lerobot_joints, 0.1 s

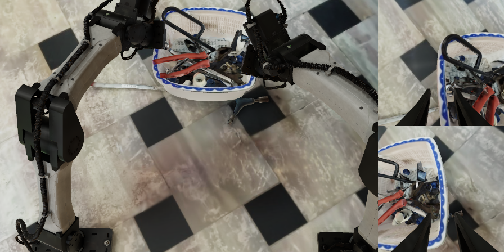R joints 32 115 96 -44 9 42, 434 -113 128, 47 10 -88, -16 -97 -20, 42. L joints -20 129 113 -43 0 -15, 529 152 122, 50 -19 -85, -14 -98 14, 42. Camera -10 3 884, 35 7 -94, 2 -100 -6
{"right_j1.pos": 31.8, "right_j2.pos": 115.4, "right_j3.pos": 96.3, "right_j4.pos": -43.6, "right_j5.pos": 9.0, "right_j6.pos": 41.7, "right_grip.pos": 45, "left_j1.pos": -20.5, "left_j2.pos": 128.6, "left_j3.pos": 113.2, "left_j4.pos": -42.5, "left_j5.pos": 0.3, "left_j6.pos": -14.9, "left_grip.pos": 44}

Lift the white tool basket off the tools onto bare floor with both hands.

{"right_j1.pos": 31.8, "right_j2.pos": 115.4, "right_j3.pos": 96.3, "right_j4.pos": -43.6, "right_j5.pos": 9.1, "right_j6.pos": 41.7, "right_grip.pos": 44, "left_j1.pos": -20.4, "left_j2.pos": 128.8, "left_j3.pos": 113.6, "left_j4.pos": -42.4, "left_j5.pos": 0.1, "left_j6.pos": -14.9, "left_grip.pos": 44}
